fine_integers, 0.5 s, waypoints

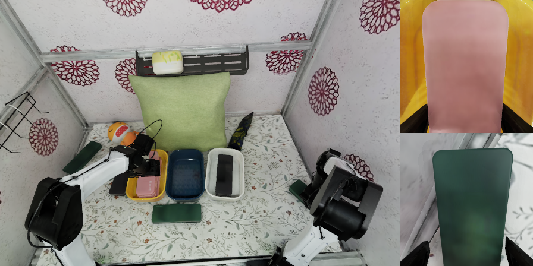R 229 -530 33, -12 -16 -98, -52 85 -7, 85. L 379 162 73, 29 1 -96, 0 -100 -1, 76. Camera -60 -60 832, 65 -2 -76, -6 -100 -3
22898,-52995,3282,8030,-28609,1820,8496,37950,16218,7346,-30967,99,-4646,7621

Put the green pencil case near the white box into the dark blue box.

22510,-52772,2082,8025,-28444,1529,7964,37550,16241,7546,-30941,105,-4392,8620
